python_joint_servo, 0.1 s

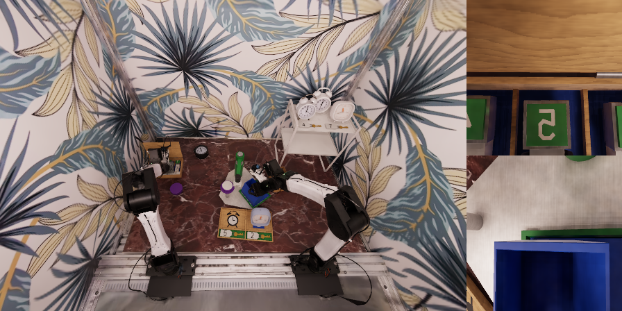R joints 28 99 61 -25 -22 4, 322 -65 70, 18 53 -83, 53 -77 -37, 51. L joints 15 119 74 -7 7 9, 497 421 21, 60 4 -80, 7 -100 0, 20. Camera -94 68 887, 62 -3 -79, -1 -100 3
right.servo_j([0.491, 1.729, 1.071, -0.439, -0.386, 0.062])
right.gripper.move(0.051)
left.servo_j([0.268, 2.080, 1.284, -0.115, 0.126, 0.149])
left.gripper.move(0.020)

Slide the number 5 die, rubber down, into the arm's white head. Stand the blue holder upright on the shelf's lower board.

right.servo_j([0.493, 1.671, 1.176, -0.598, -0.383, 0.064])
right.gripper.move(0.037)
left.servo_j([0.269, 2.076, 1.280, -0.103, 0.127, 0.151])
left.gripper.move(0.006)
